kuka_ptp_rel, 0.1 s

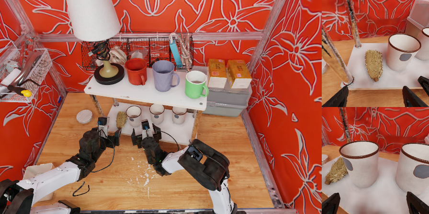R joints 52 114 50 53 35 7, 380 31 120, 94 29 -16, 29 -96 0, 93. L joints -24 72 27 26 -10 -3, 358 179 149, 92 -22 -33, -23 -97 1, 79. Camera -126 -55 882, 64 0 -76, -1 -100 -1

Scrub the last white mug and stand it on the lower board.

R: GRIP(93.5)
L: PTP_REL {A1 -0.39, A2 -1.89, A3 0.21, A4 -1.79, A5 -0.41, A6 -0.11}
L: GRIP(94.2)
